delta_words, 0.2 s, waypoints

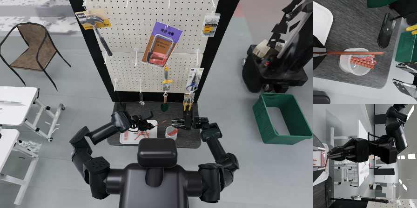R 101 1154 616, -99 9 7, 7 0 100, 24. L -57 1207 615, 60 78 17, 28 -1 -96, 3. Camera 1394, -2 83 56, 100 2 0

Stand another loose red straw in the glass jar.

R left 23 up 8 away 1 ccw 1 close 1 L left 10 down 3 away 8 tipaway 1 cw 18 tipright 2 close 3
